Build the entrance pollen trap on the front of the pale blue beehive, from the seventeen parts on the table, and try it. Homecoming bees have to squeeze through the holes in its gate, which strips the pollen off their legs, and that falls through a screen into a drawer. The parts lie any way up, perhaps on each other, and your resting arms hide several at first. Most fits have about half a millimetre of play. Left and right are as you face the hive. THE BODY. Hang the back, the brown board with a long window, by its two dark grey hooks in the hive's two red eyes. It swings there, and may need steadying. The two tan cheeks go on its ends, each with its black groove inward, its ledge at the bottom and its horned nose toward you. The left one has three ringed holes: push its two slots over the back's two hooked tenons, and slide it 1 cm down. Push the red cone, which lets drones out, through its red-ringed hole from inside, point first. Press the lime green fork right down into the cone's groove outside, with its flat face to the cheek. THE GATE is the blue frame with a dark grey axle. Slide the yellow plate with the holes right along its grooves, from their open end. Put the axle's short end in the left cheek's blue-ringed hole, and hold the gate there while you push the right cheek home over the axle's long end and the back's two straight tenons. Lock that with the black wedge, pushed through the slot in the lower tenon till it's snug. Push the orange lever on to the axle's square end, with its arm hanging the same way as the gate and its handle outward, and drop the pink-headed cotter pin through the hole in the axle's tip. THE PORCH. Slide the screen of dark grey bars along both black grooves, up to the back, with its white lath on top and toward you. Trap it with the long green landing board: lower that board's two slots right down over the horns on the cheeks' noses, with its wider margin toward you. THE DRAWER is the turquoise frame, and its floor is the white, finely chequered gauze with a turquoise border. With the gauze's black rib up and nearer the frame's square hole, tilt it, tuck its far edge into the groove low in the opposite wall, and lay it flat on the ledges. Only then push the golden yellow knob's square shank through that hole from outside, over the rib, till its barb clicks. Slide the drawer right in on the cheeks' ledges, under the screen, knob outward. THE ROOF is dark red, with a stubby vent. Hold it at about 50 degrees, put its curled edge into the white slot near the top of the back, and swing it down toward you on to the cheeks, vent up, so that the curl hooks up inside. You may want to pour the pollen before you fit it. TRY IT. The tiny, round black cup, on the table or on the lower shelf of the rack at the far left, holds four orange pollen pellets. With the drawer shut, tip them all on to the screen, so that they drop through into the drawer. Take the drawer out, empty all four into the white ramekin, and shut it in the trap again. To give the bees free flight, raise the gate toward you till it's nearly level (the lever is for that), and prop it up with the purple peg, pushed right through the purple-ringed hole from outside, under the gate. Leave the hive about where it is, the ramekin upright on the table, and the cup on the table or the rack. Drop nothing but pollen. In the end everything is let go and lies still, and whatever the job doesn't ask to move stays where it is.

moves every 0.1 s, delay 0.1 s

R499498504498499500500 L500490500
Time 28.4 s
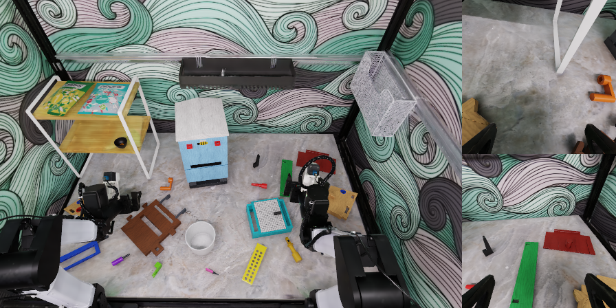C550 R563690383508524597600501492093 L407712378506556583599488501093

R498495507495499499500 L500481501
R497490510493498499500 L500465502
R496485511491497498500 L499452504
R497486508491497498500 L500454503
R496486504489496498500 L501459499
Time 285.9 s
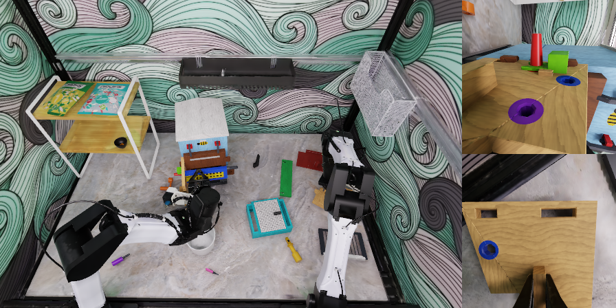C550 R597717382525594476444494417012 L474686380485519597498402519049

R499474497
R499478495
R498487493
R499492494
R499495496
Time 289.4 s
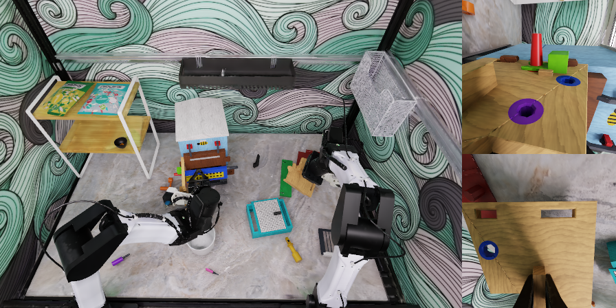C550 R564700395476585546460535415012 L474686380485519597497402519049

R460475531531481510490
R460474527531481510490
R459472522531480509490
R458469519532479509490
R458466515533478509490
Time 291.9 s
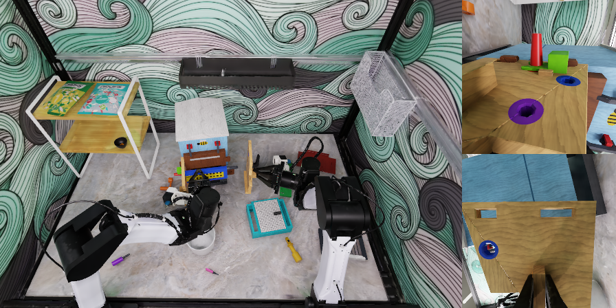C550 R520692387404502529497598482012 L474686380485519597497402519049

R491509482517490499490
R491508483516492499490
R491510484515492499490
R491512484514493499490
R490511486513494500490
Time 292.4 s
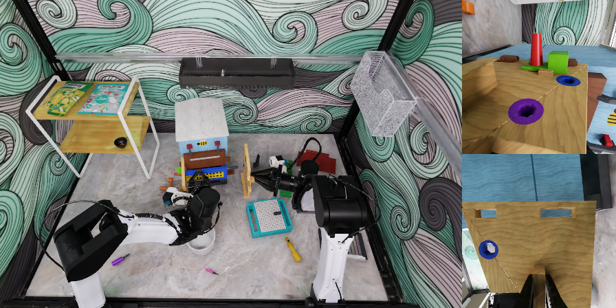C550 R518692384403501524498599489012 L474686380485519597497402519049

R490510488511495500490
R491509490510496500490
R494507491509496500490
R496508492508497500490
R497509492507497500490
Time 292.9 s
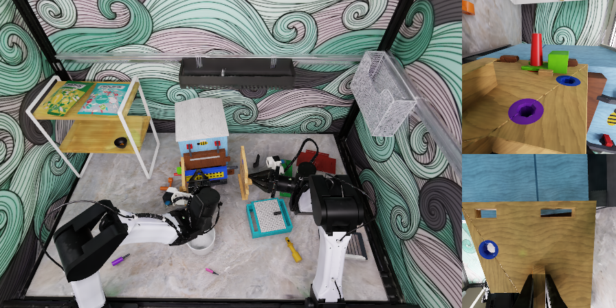C550 R516693382402500521498600494012 L474686380485519597497402519049

R497509492506497500490
R497509492506497500490
R497507493506498499490
R498501495507498500490
R499496498508499500490
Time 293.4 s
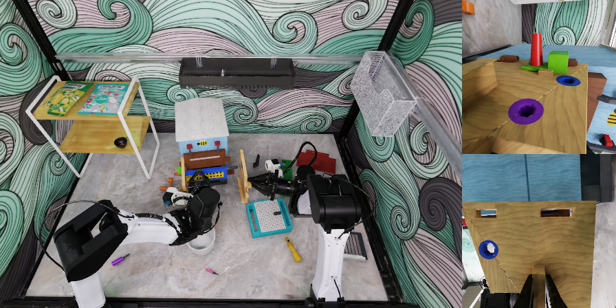C550 R515696381402500519498600493012 L474686380485519597497402519049

R500495500507500500490
R500497501504500500490
R501498501
hold
hold
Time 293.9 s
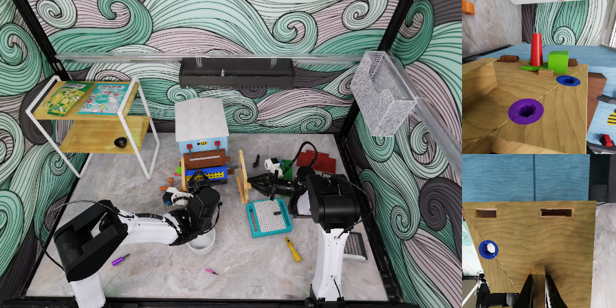C550 R515695380402499518498600499012 L474686380485519597497402519049

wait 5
R499500501
R497500501
R496500501
R495500501
R493500501
R493500501
R494500502499501499490
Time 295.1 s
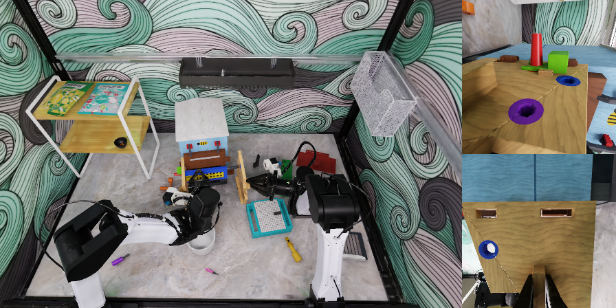C550 R514695379401499517499600500012 L474686380485519597497402519049

R494499502
R495499503
R495496503
R495495502
R496494502
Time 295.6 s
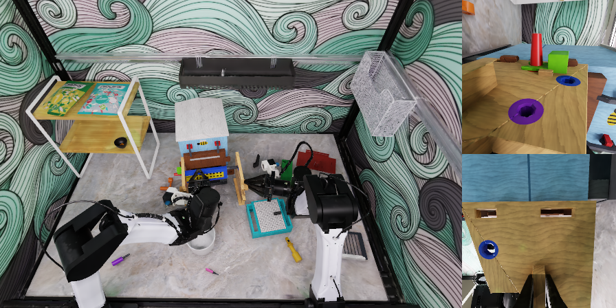C550 R512696379401500517499600498012 L474686380485519597497402519049

R497494502
R497494502
R497494501
R497494501
R497494500
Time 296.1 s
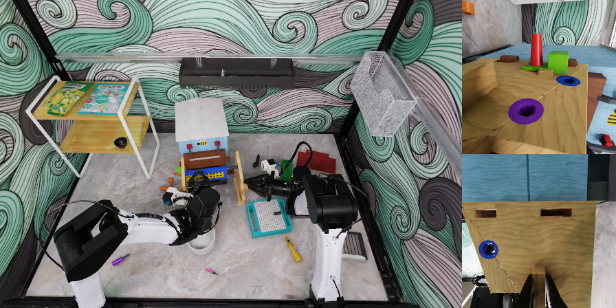C550 R512697380402500518500600498012 L474686380485519597497402519049

R498494500
R498494499
R498495499
R498496498
R498497498
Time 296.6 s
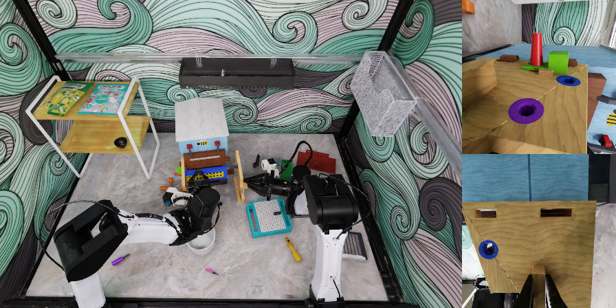C550 R512696380402500519500600497012 L474686380485519597496402519049

R499497498
R498498498
R499498498
R499498498
R499498499
R499498499
R499498499
R499498499
R499498499
R499498499
R499498499
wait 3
R498500498
R498500498
R496500498
R495500498
R495500498
R494500498
R493500498
R492500498
R491500497
R490500497
R490501497
R490501497
R490501497
R490501497
R490501497
R490501497
R490501497
R490501497
R490501497
R490501497
R490501497
R490501497
R490501496
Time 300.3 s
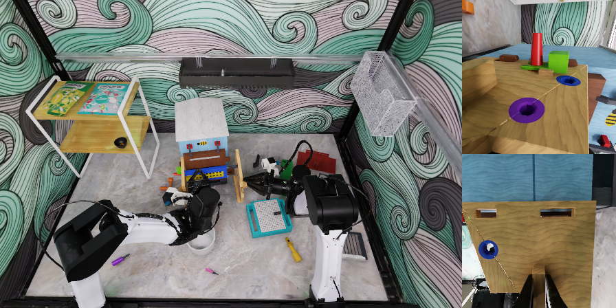C550 R512695381402500520499600499012 L473686380485519597497402518048

R491501496
R493501496
R495501497
R497501497
R499501497
R501501497
R503501497
R505501497
R506501497
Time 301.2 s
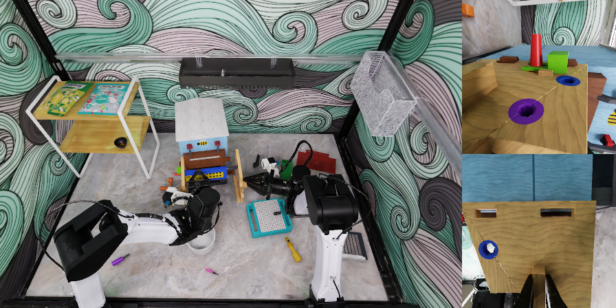C550 R512695381402500520499600499012 L473686380484519597499402519048

R507501497
R507501497
R507501497
R507502497
R506502497
R506503498
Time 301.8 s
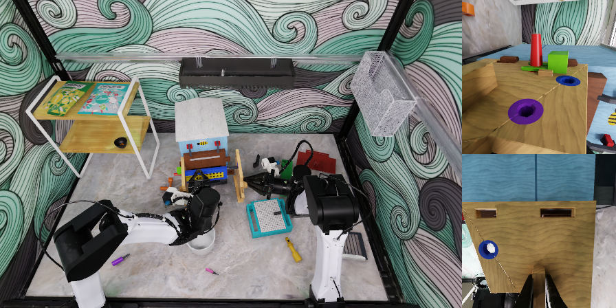C550 R512694380402499518499600500012 L474686380485519597499402519049

R505504500
R505505502
R504505503498502500490
R503505504498503500490
R503505504498503500490
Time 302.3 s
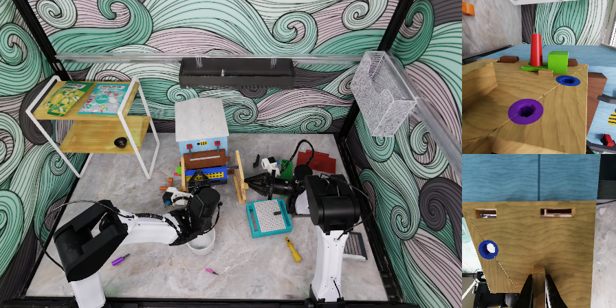C550 R512694379401499516499600501012 L474686380485519597499402519049

R502505504498503500490
R502505503498503500490
R501505503498502500490
R501505502
R501504502
R501504502
R500504502
R500503502
R500503501
R500503501
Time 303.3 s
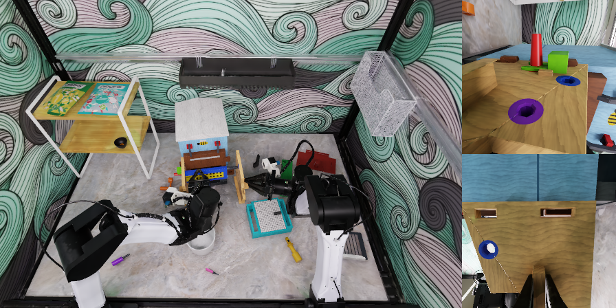C550 R513694379401499517499600501012 L474686380485519597498402519049

R500503500
R500502500
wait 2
R499500500
R498500500
R497500500
R496500500
R497500500
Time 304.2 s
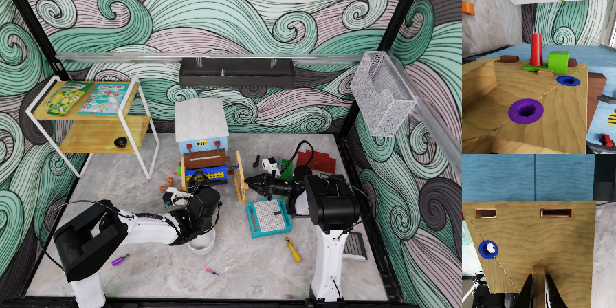C550 R513695379402499518499600500012 L474686380485519597498402519049

R497500500
R497500499
R497500499
R497500499
R497500498
R497500499
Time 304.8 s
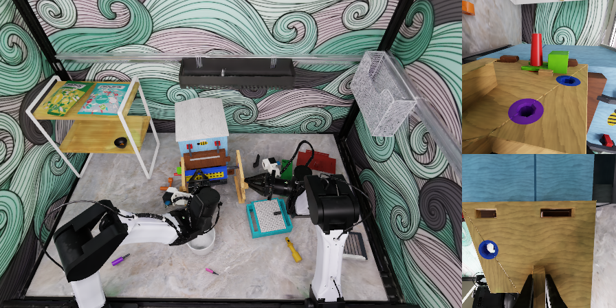C550 R512695380402499518499600500012 L474686380485519597498402519049

R498500499
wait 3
R499500499
hold
R498500499
R497499499
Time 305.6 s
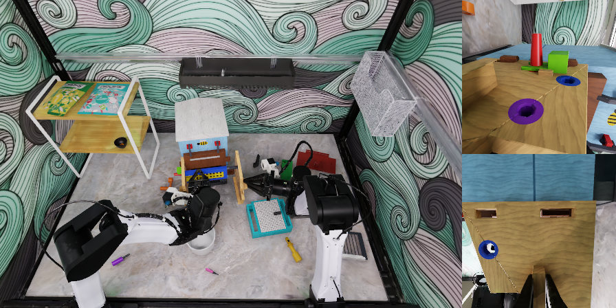C550 R512695379402499518499600499012 L474686380485519597498402519049

R496499500
R496499500
R497499500
R497499500
R497499501
